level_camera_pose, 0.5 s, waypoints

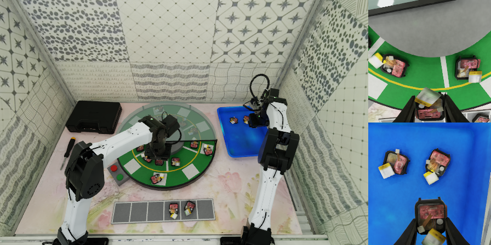R 368 807 649, -8 94 33, 98 2 19, 36. L -96 781 435, -1 100 8, 99 2 -11, 37. Camera 874, 1 77 63, 100 -1 0
R592702412492594533598502519036 L476695359499600508599502489037

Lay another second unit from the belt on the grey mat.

R592698412493594535598501518019 L476691358500600507599501489019
